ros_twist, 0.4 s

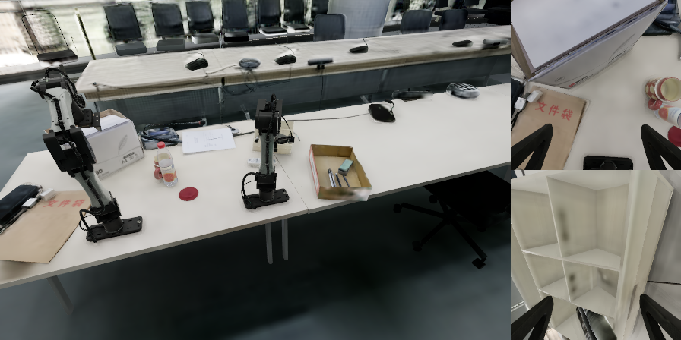R 364 -462 67, 65 -31 -70, -63 30 -72, 94. L 276 361 310, 45 2 -89, 3 -100 -1, 94. Camera -793 -48 849, 75 -20 -63, -26 -96 0

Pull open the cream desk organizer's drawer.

right_twist: {linear: {x: 0.001, y: 0.000, z: 0.002}, angular: {x: 0.00, y: 0.00, z: 0.00}}
right_gripper: {position: 0.094}
left_twist: {linear: {x: 0.000, y: 0.000, z: 0.000}, angular: {x: 0.00, y: 0.00, z: 0.00}}
left_gripper: {position: 0.094}
